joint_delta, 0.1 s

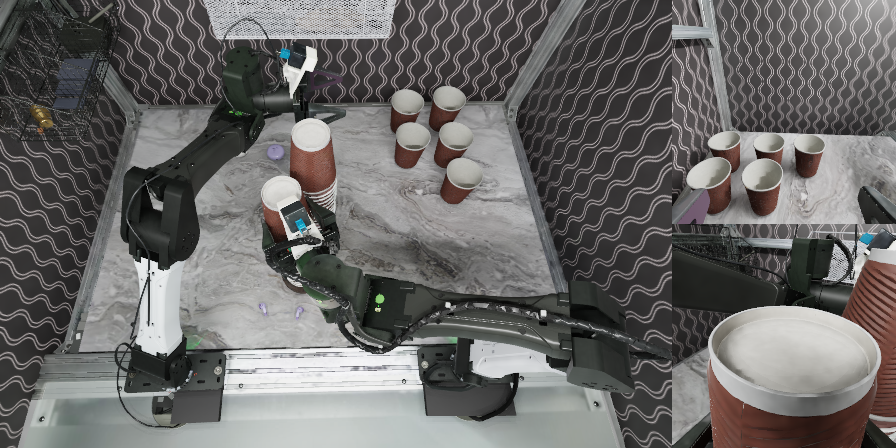R joints 76 78 52 17 48 4, 224 47 302, 88 46 -12, 46 -89 3, 77. L joints -21 130 109 22 68 -2, 491 -44 298, 4 -100 -1, -100 -4 2, 89. Camera -46 -25 830, 43 -1 -90, -2 -100 0

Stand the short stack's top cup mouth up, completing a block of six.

R507471608338514501497 L500500500500500500501
